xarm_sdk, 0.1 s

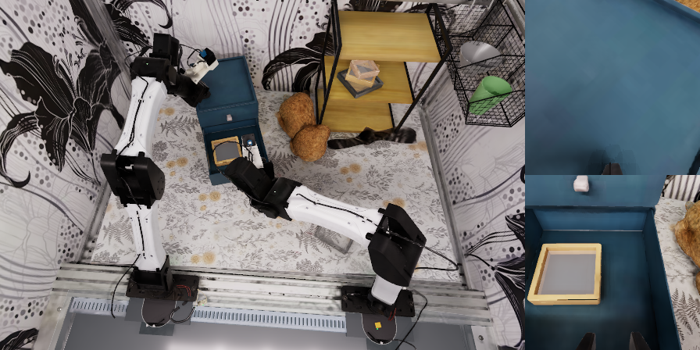R 330 76 185, 82 22 -53, 27 -96 1, 21. L 520 223 238, 45 -42 -79, -67 -74 1, 0. Camera -87 18 922, 45 3 -89, 6 -100 0
right.set_servo_cartesian([330.2, 75.9, 185.2, 179.0, -57.9, 16.4])
right.set_gripper_position(192)
left.set_servo_cartesian([520.3, 223.1, 238.3, 179.4, -37.9, -41.5])
left.set_gripper_position(0)

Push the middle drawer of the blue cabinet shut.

right.set_servo_cartesian([296.9, 61.7, 190.8, 189.3, -72.6, 6.4])
right.set_gripper_position(157)
left.set_servo_cartesian([505.6, 227.7, 212.6, 177.7, -35.5, -40.2])
